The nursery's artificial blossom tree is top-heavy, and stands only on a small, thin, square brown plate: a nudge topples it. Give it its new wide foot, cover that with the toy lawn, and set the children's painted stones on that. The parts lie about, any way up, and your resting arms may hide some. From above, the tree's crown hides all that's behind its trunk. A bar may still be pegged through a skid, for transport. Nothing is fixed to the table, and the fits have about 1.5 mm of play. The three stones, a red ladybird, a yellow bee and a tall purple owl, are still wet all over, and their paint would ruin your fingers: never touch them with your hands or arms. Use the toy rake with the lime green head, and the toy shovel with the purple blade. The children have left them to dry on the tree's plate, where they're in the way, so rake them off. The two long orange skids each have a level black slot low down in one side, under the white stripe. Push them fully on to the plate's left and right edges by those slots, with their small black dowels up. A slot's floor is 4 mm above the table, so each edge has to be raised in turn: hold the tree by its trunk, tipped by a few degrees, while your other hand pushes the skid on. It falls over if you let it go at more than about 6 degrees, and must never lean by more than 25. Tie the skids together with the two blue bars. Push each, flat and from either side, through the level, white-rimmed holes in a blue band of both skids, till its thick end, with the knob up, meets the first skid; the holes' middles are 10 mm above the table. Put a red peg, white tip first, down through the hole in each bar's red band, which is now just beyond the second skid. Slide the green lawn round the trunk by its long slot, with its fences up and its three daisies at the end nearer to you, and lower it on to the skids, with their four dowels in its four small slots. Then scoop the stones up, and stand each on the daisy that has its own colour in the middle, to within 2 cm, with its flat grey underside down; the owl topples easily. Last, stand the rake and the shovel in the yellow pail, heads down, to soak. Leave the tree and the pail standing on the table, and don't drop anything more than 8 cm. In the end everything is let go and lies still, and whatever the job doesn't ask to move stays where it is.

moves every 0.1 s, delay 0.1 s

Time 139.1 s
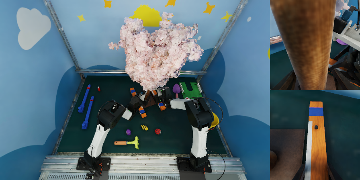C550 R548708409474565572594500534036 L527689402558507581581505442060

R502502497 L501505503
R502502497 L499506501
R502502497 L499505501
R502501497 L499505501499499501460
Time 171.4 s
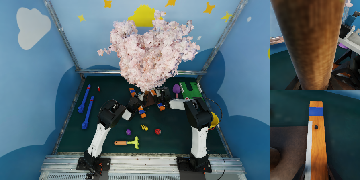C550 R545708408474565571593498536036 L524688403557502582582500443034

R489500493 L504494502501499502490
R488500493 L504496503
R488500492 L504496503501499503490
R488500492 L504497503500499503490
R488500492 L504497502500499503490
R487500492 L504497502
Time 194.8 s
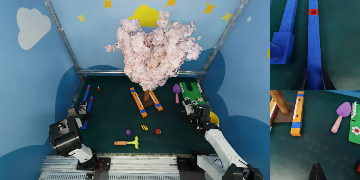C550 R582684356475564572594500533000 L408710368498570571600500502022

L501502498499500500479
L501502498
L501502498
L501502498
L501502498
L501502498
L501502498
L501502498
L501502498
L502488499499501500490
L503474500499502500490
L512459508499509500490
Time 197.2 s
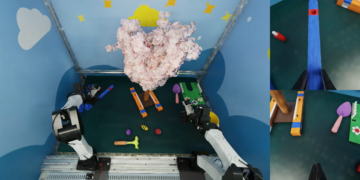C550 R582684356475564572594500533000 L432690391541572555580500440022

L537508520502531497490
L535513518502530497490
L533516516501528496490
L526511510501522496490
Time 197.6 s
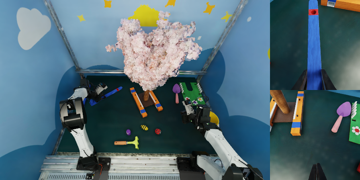C550 R582684356475564572594500533000 L441696399554573541560500420022

L522509507502519495490
L518506504502516495490
L517506505502514495490
L515504503501511495490
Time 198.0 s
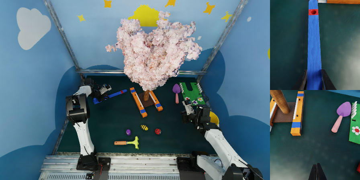C550 R582684356475564572594500533000 L446704403560573532546501411022

L512502500501508495490
L509500499501506495490
L507498500501504495490
L507499500501504495490
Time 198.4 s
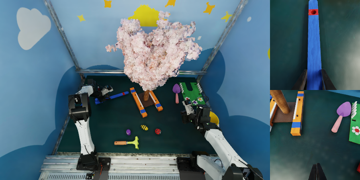C550 R582684356475564572594500533000 L448708404562573528541501409022

L507500501501504495490
L507501501501503495490
L506501501501503495490
L505500500500503496490
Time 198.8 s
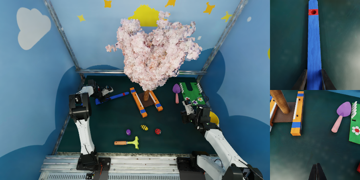C550 R582684356475564572594500533000 L449709404563572528540501408022

L505499499500502496490
L504498498499502496490
L504498498499502497490
L504498497499502497490
L504498498499502497490
L504498498499502497490
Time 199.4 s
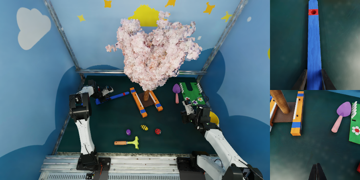C550 R582684356475564572594500533000 L449710404564571528539502408022

L503497498499502497490
L502497498
L502496498
L501496500
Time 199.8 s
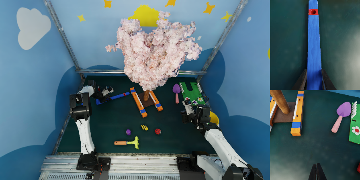C550 R582684356475564572594500533000 L450710404566571526537500407022

L500496501
L500497502
L499497502
L499498501
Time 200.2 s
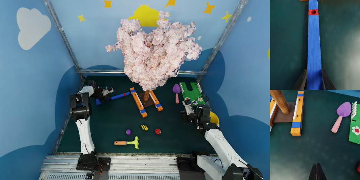C550 R582684356475564572594500533000 L450710404567570526537499407022

L499499501
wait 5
L504500502
L508502503
L514502505
L519502506
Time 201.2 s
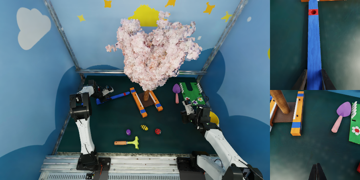C550 R582684356475564572594500533000 L451710405567570527537500407022

L522502506
L521502507
L523502509
L526501512
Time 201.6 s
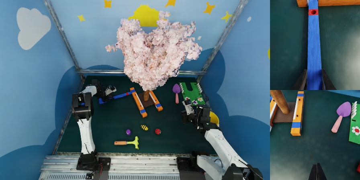C550 R582684356475564572594500533000 L456710405567570526537499407022

L532501515
L537501516
L539501516
L540501517
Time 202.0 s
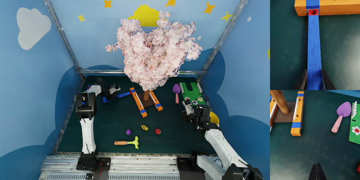C550 R582684356475564572594500533000 L465710409566570526536500407022

L540501516500498499490
L540501516
L528501512
L526501512
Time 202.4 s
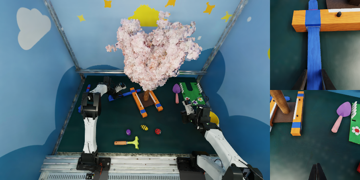C550 R582684356475564572594500533000 L476710413566570526537500407022

L524501511500497500490
L521501510
L520500510
L518501510
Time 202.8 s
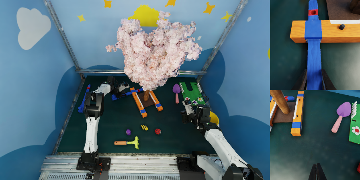C550 R582684356475564572594500533000 L482710415566570526538499408022

L517500510
L515500509
L513501508
L513500508
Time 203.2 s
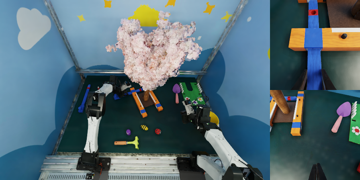C550 R582684356475564572594500533000 L486710417566570526538499408022

L513500508
L511500507
L508500506
L506501505
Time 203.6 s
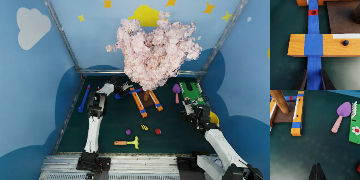C550 R582684356475564572594500533000 L488710418566570526538499408022

L505501505
L505501506
L504501505502499501518
L503501505502499501518
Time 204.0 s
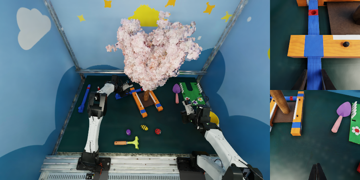C550 R582684356475564572594500533000 L489710418566570526538498408022

L503501505502499501516
L500503503
L497505502
L495507500
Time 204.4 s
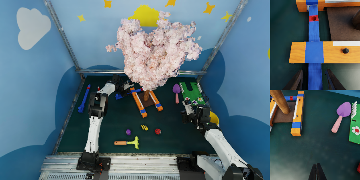C550 R582684356475564572594500533000 L491708419567569528538500408039

L496507500
L496506499
L497505498
L497503498
